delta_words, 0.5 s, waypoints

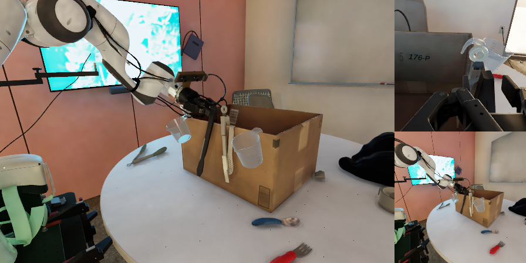R 50 156 755, 64 29 -71, -74 -1 -68, 46. Camera 460, -1 29 96, 100 5 0

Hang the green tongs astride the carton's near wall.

R left 30 up 48 away 25 tipaway 6 cw 2 tipleft 3 open 14
